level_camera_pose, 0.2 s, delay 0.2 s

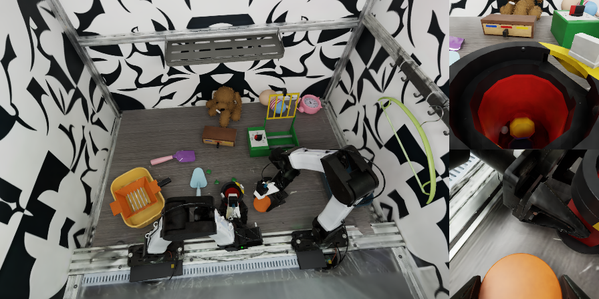R 133 882 339, -57 68 -46, -58 5 81, 69. L 15 903 352, -2 26 96, 100 0 2, 62. Camera 940, -2 83 56, 100 2 0
R533720335443568454442505581069 L504726338498526596600500502062

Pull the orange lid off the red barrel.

R530727337437565457443499582058 L504726338498526596600500502021
